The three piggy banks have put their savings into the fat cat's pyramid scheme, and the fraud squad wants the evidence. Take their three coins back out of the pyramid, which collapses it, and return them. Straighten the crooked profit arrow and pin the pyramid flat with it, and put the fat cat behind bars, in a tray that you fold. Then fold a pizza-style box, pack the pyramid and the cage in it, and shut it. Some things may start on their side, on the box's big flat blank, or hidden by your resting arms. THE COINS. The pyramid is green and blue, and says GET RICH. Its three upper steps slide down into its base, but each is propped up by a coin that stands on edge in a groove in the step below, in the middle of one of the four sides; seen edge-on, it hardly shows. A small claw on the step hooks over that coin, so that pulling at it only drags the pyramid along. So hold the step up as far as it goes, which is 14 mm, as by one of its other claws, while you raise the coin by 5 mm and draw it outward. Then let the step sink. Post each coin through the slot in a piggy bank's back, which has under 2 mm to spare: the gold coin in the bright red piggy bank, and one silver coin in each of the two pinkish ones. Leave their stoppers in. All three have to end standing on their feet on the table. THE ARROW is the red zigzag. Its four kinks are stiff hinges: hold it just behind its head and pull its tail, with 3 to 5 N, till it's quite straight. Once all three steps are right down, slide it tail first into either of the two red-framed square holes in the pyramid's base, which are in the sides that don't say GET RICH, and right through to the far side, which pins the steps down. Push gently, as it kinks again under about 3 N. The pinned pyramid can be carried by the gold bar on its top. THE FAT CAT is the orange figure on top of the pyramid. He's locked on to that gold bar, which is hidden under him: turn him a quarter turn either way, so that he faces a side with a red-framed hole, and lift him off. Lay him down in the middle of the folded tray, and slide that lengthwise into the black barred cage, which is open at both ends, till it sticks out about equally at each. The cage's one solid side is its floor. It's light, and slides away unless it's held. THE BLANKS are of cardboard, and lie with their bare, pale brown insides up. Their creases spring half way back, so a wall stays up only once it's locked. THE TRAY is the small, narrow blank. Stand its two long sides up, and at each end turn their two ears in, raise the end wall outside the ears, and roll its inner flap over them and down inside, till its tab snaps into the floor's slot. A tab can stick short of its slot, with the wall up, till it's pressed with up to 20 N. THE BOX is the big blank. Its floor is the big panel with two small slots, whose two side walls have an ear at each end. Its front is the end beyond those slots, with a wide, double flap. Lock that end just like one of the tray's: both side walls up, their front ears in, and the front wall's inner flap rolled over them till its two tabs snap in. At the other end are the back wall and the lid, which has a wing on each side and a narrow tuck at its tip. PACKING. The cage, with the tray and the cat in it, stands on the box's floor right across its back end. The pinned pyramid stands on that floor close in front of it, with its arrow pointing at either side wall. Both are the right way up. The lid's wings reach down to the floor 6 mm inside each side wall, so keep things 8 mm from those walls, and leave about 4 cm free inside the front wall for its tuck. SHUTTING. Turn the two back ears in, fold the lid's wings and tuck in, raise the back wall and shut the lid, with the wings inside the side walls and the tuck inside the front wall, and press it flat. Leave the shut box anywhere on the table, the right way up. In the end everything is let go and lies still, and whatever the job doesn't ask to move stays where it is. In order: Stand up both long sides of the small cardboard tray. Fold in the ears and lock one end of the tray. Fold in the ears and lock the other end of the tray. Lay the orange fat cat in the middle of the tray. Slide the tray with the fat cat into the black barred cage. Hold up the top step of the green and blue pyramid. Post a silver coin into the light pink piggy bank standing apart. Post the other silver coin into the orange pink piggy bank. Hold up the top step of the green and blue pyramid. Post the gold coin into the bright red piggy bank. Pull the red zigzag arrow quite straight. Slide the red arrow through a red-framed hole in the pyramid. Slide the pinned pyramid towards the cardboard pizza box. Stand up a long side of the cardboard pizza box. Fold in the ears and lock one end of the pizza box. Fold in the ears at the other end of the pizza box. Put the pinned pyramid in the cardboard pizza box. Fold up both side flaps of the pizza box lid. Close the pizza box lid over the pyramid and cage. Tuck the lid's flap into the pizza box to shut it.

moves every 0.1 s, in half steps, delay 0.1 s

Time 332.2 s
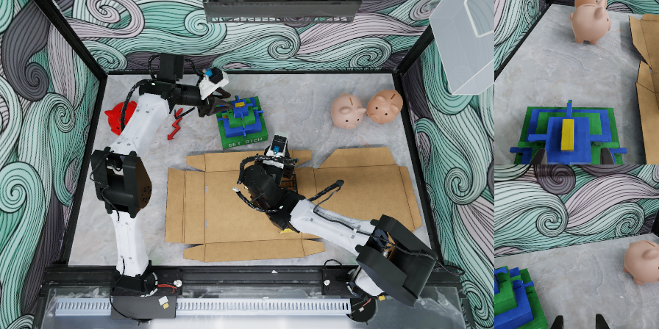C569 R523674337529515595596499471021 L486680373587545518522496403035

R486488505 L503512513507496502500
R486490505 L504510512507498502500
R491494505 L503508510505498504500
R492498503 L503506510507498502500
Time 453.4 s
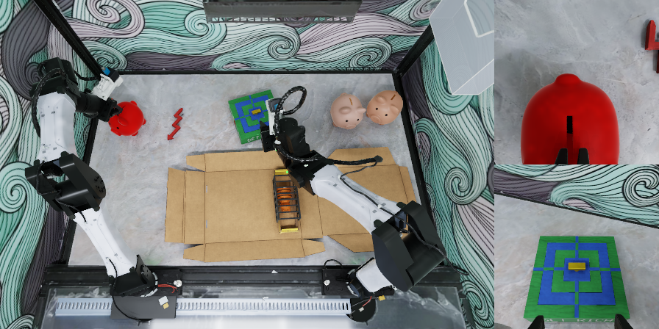C569 R515682356473548583595501531047 L395692375523589540588499452006

L549408475508508491510
L574426478513510490520
L595436489520510490514
L597458501520510490508
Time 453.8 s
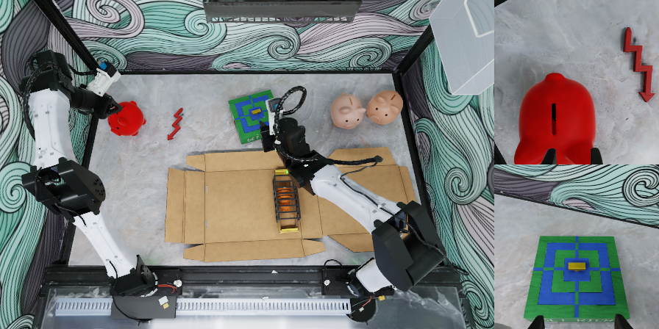C569 R515682356473548583595501531047 L402682370525588540586498450029

L591490513521508488505
L580514519521506488505
L569524514519504488500
L569524520521504491500
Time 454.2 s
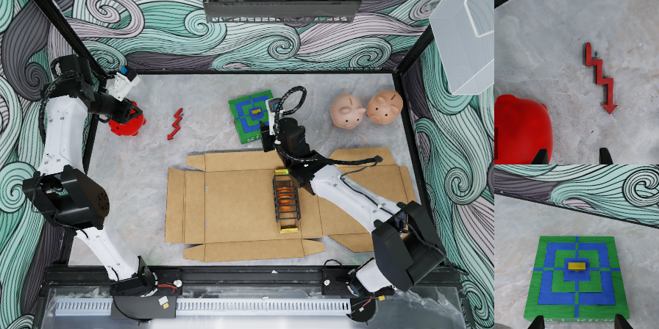C569 R515682356473548583595501531047 L416686367530587540584496446033

L567522524525504490500
L570528522525504490500
L548510523524504492500
L544516527524502492500
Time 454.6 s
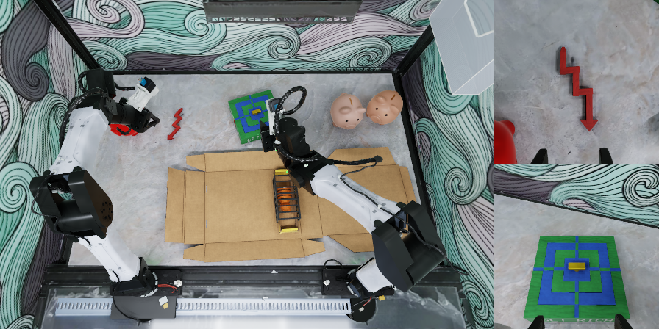C569 R515682356473548583595501531047 L426695366532585541582496443033

L542522528524502492500
L540524519521502491500
L533530520519504492500
L520526525518502494500
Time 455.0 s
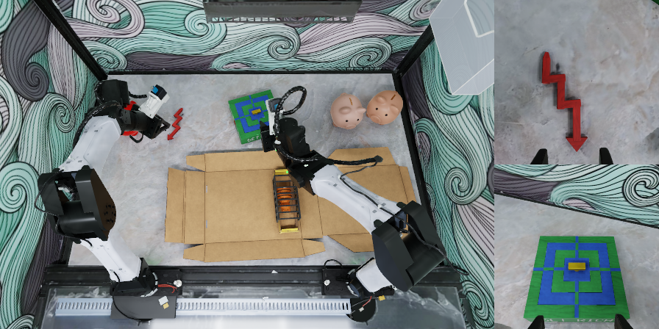C569 R515682356473548583595501531047 L431701366534583544582497443033

L510524525518502494500
L507518522515502493500
L508526517511502494500
L508528514508502494500
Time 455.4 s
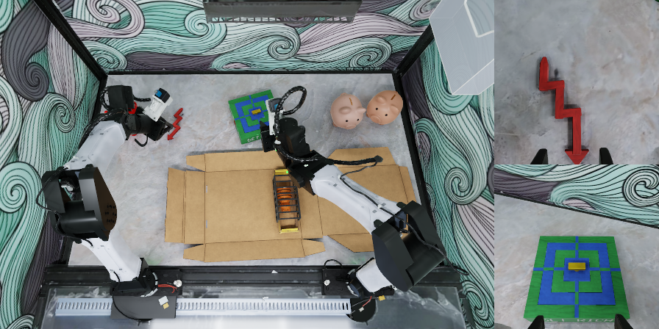C569 R515682356473548583595501531047 L432704367534581548582500442033

L507532512508502494500
L509536511505502494500
L507538509502502493500
L507540509502502493500
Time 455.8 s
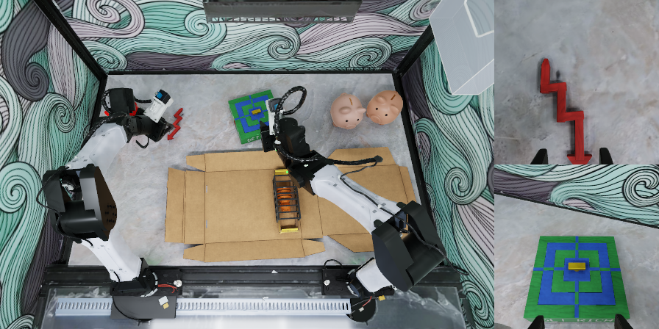C569 R515682356473548583595501531047 L432706368534580550582502442033

L508542507502502493500
L509538505502502493500
L509532505502502493500
L508526507502502493500
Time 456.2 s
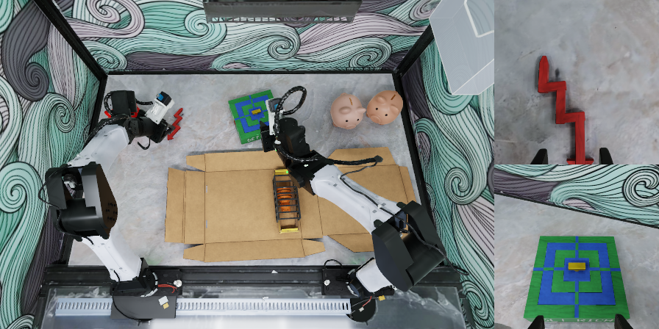C569 R515682356473548583595501531047 L432708368534580550582502442033

L509522505501502494500
L508524504501502494500
L508524504499502493500
L508524504499502493500
L508524504499502493500
L508524504501502494500
L508522504501502494500
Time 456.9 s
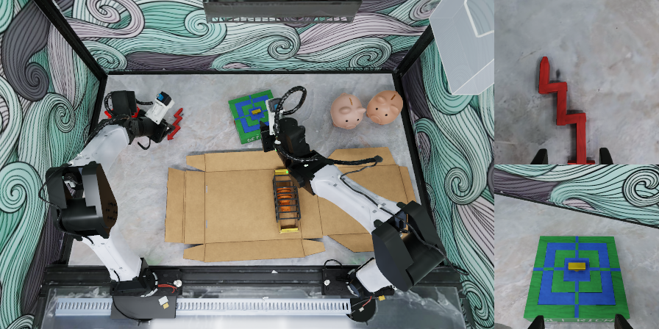C569 R515682356473548583595501531047 L432709368534579550582502442033

L507520502
L508516501
L508514501
L508514501
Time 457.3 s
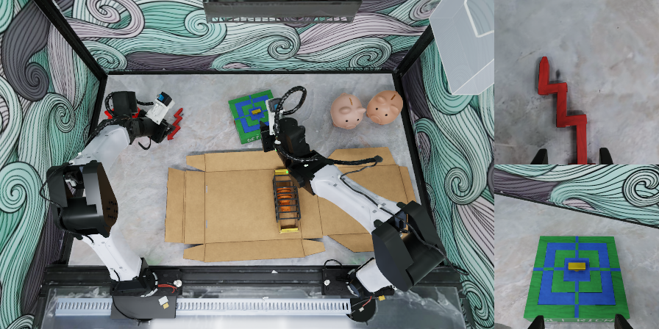C569 R515682356473548583595501531047 L432709369534579551582502443033

L508514501
L508514501
L508514501
L508514501
L507514499
L504510499
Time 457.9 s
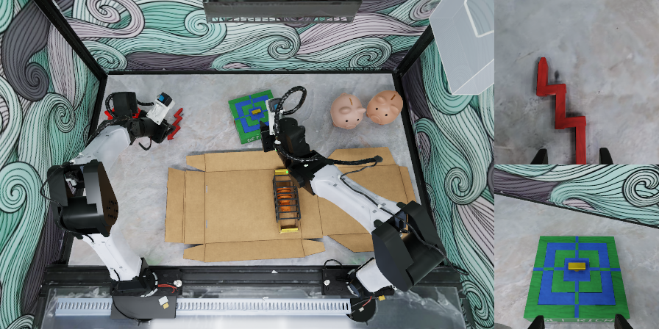C569 R515682356473548583595501531047 L432710369535579551582501442033

L503504500
hold
hold
hold
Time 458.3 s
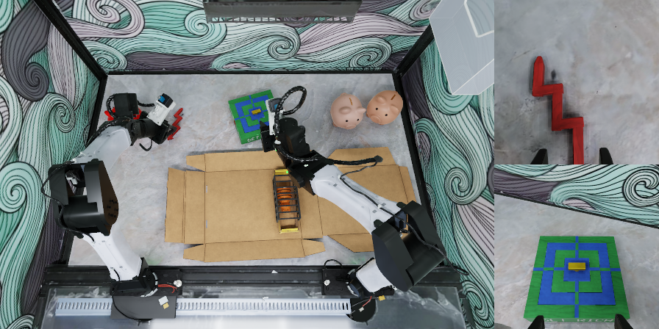C569 R515682356473548583595501531047 L432711369536579550581500442033

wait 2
L500508500
L502518499
L502528499
L502532499
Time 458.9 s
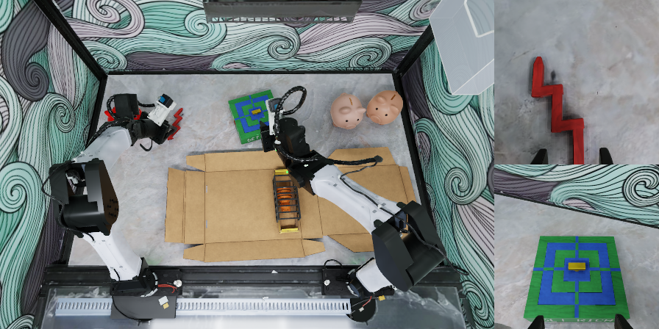C569 R515682356473548583595501531047 L433713369536579550581500442033

L501528502
L501518504
L502512506
L502510506
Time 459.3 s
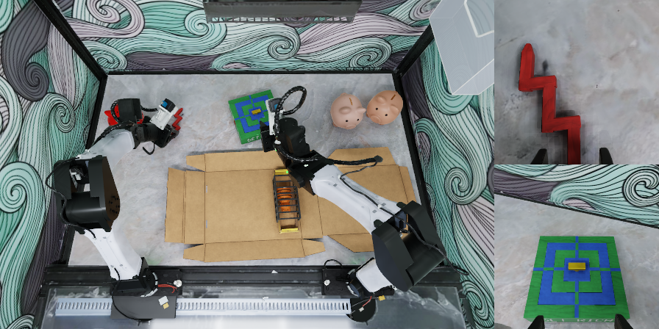C569 R515682356473548583595501531047 L433718368536579550581499442033

L502514503
L501514502
L501512502
L501510504
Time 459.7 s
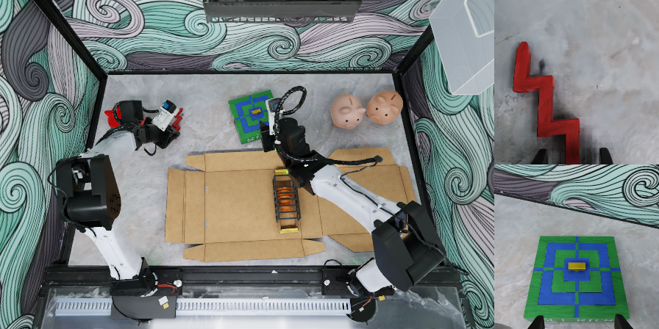C569 R515682356473548583595501531047 L433720368536579550581499442033

L501506504
L500504503
hold
hold
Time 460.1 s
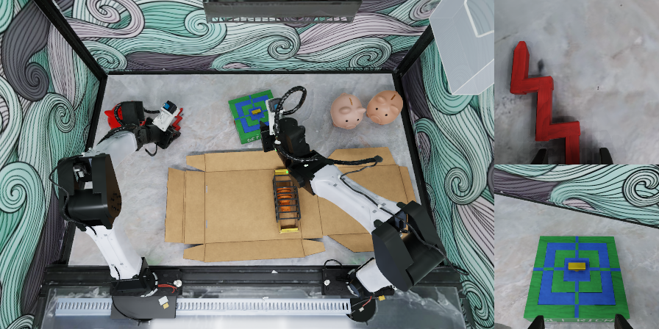C569 R515682356473548583595501531047 L434721369536578550581500442033

hold
L497500500500500500467
L497500500500500500467
L497502500500500500485
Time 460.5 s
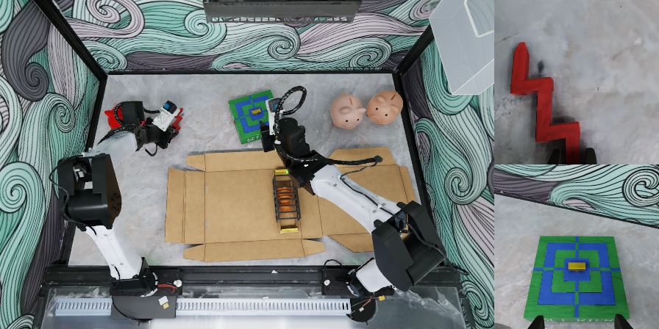C569 R515682356473548583595501531047 L434721369537578551581500442009

L497502500500500500492
L497502500500500500492
L497502500500500500492
R500486497505484504500 L497460500
R499470493509466505500 L497420502503500500492
R504460476512438506493 L499376498
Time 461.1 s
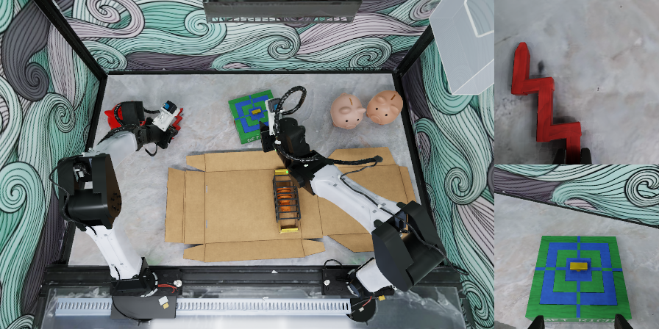C569 R513681356468548582593502536047 L434720368537579550581499442009

R516452459514420505493 L499336496
R511444446515406506491 L511320491510508500492
R498444436515396506494 L522330480511516501492
R491472423509390505500 L547380450504526502492
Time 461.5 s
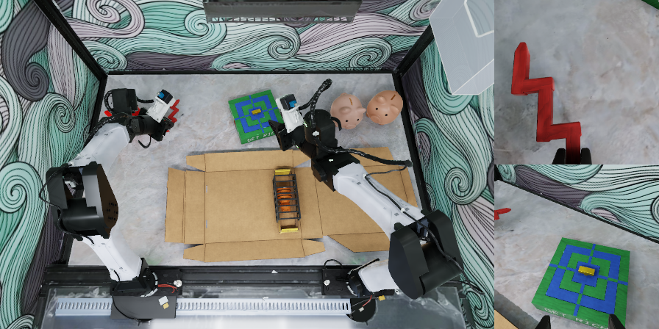C569 R520675354441542569576503564036 L434700369537577551580500441009

R489494417505388506500 L569424429497536502492
R489496415506388508500 L591454412496546501492
R491506411503390508500 L600464404498552501492
R488514410502400509500 L605468400503556500492
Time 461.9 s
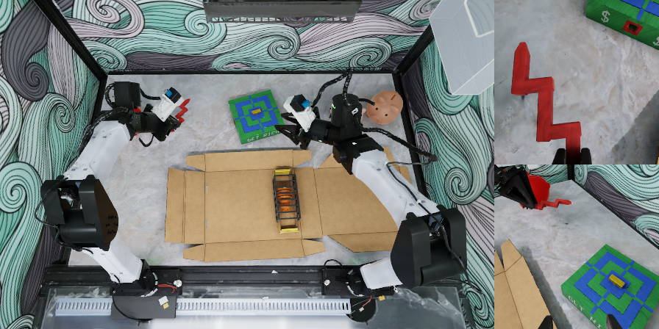C569 R520672349415540535538500593035 L447695359546579540568498427009

R486518410499412511500 L608466401504560499492
R470534419496434511500 L607462404506560498492
R460546430491454512500 L605458403506560498492
R457546445490472510500 L604458399506560498492
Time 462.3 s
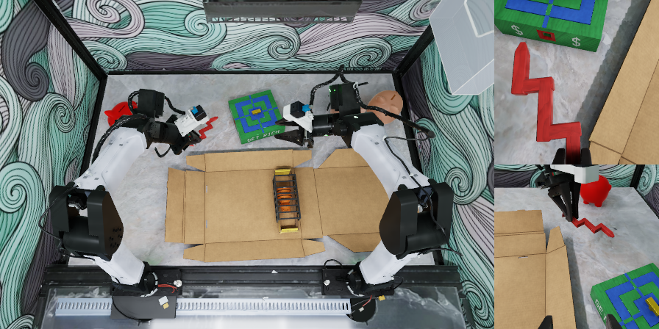C569 R518675343408538508507497600035 L462695347555579526547497412009

R451540457492482509500 L603456394506562498492
R463534468493490508500 L590458404506556498492
R474530480492494506500 L576458413505548496492
R489520489492496506500 L550458438506536495492
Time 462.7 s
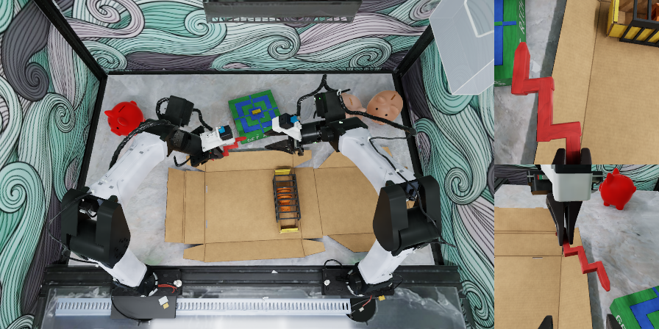C569 R510680339407537500498497600035 L481694332560580507516496401009

R496516488491498505500 L535456457508526494492
R499514486488498504500 L517454476509516495492
R499514483488498504500 L507456487509510495492
R501514482487496503500 L504454492509508495492
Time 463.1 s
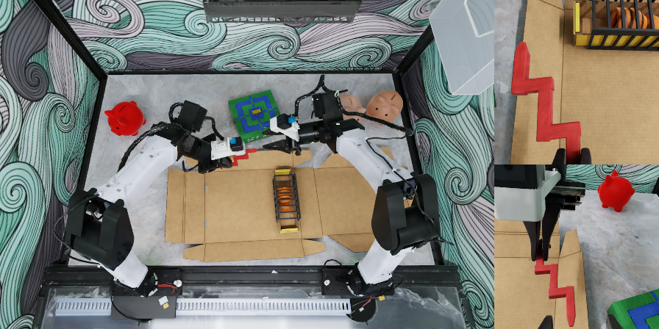C569 R510681340407536501499495600035 L485694327560580501508495400009

R501514479487496503500 L504454495509506495492
R501514479487496503500 L504454495509506495492
R501514479487496503500 L505454496509506495492
R501514479487496503500 L505454496511506494492
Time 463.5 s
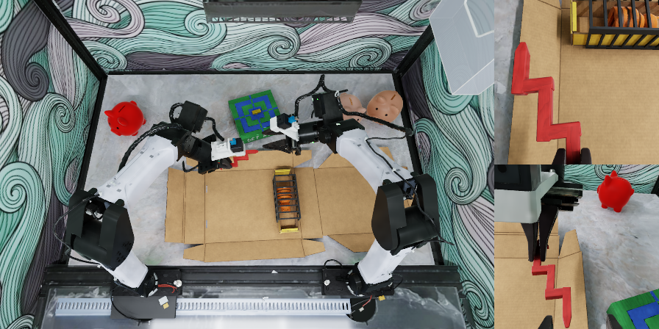C569 R510681340407536501499495600035 L485694327560580500507495400009

R501514479487496503500 L505454496511506494492
R501514479487496503500 L505454496508504494492
R501514482487496503500 L505454496508504494492
R501510484490496503500 L505454496508504494492
R500506490494498502500 L505454496508504494492
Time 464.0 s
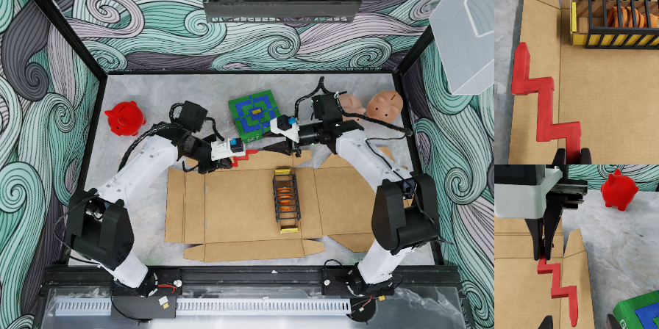C569 R510682338406535498498499600035 L485694327560580501507495400009

R501502494 L505454496508504494492
R501502494 L503458498509504495492
L503470498508504497492
L502490496
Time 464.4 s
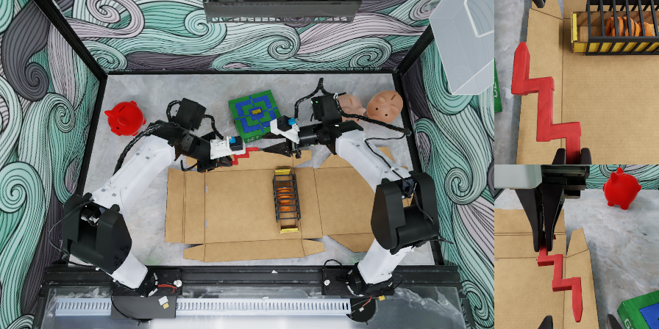C569 R510683338406535498498500600035 L486688327562578503506500400009

L500502497
L499506498
L499504498
L499504498
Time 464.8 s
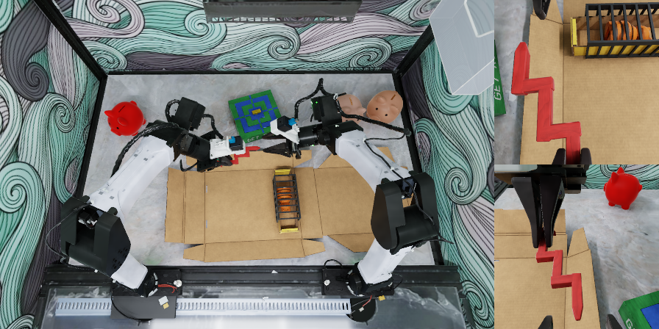C569 R510683337406535497497501600035 L486688327562578503505500400009

L499504498
L499504498
L500504500
L500504500
L499504498
R493504501 L499504498
R487508500 L499504498
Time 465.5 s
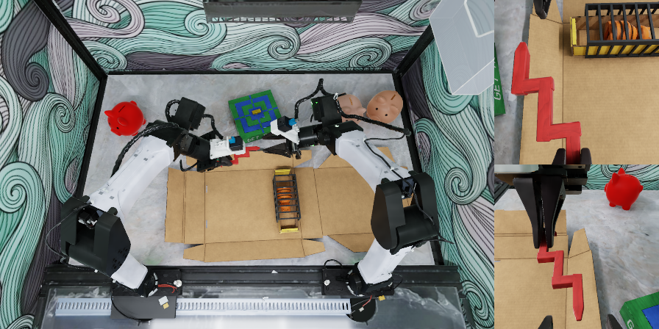C569 R510683337406534497497501600035 L486688326562578503505500400009

R477516500 L500504500
R471518502 L500504500
R471520505 L500504500
R479520509 L500504500
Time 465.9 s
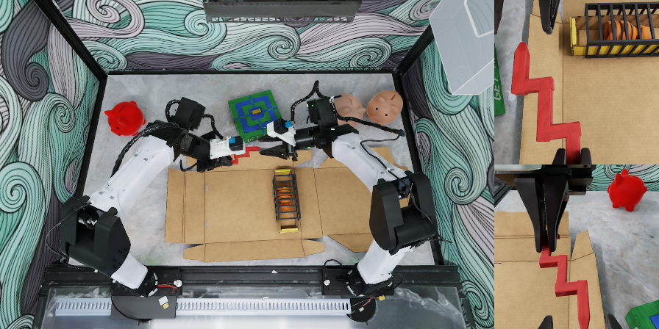C569 R506684336406533495496502600035 L486688326562578503505500400009

R486520511 L500504500
R487520513505504496500 L500504500
R486522511505504496500 L500504500
R485522509504502495500 L500504500
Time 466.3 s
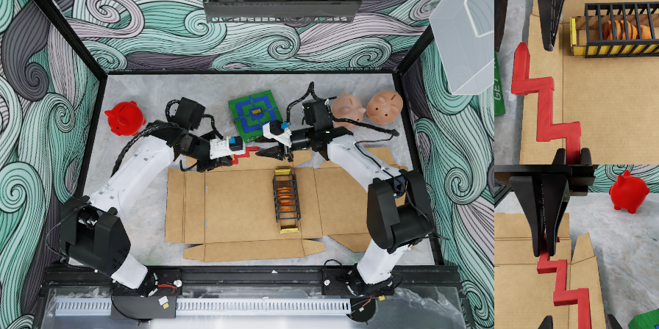C569 R504686336406532495495501600035 L486688326562578503505500400009

R487522510502504496500 L500504500
R489520511504504495500
R491516512504504495500
R494514512504504495500 L500504500
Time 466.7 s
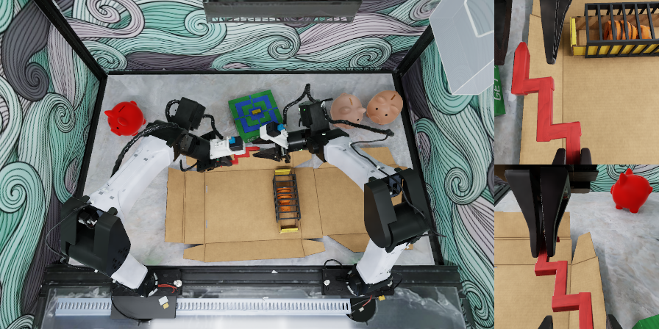C569 R502687335406533495495501600035 L486688326562578503505500400009

R497512512502504496500
R499510511502504496500
R499510511504504495500
R499510511504504495500
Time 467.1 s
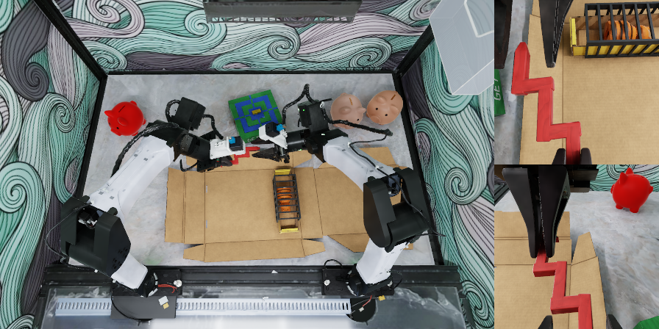C569 R502688336406533495495502600035 L486688326562578503505500400009

R499510511504504495500
R499510511504504495500
R499510511504504495500
R499510511502504496500
R497508510
R498504507
R496500505
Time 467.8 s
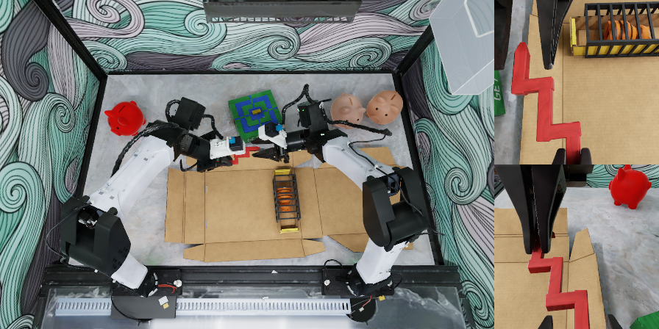C569 R502689336406534496496502600035 L486688326562578503505500400009

R498500504
R498500504
R498500504
R498500504
R498500504
R498500504
R498500504
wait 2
